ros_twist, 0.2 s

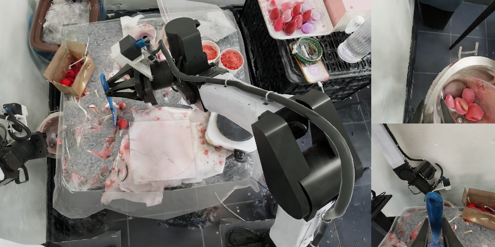R 359 108 169, -13 98 -14, 98 11 -17, 16. L 328 353 -51, 56 -3 -83, 8 -99 8, 18. Camera 118 1 682, 28 -8 -96, -10 -99 5

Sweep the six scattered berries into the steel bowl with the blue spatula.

right_twist: {linear: {x: -0.001, y: 0.089, z: 0.002}, angular: {x: -0.01, y: 0.00, z: -0.01}}
right_gripper: {position: 0.000}
left_twist: {linear: {x: 0.000, y: 0.000, z: 0.000}, angular: {x: 0.00, y: 0.00, z: 0.00}}
left_gripper: {position: 0.001}
